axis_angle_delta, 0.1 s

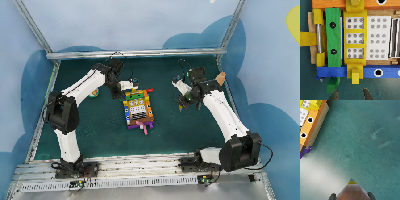R 271 -224 191, 36 23 -90, 57 -82 1, 33. L 353 76 133, 9 -30 -95, -98 -18 -4, 27. Camera -196 -40 946, 54 -3 -84, -5 -100 0

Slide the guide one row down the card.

right position: 0.0 0.2 -0.2; rotation: 0.65 0.64 0.41 0.8; gripper: 2.2
left position: -0.7 0.6 -1.1; rotation: 0.68 0.73 0.00 3.5; gripper: 2.7
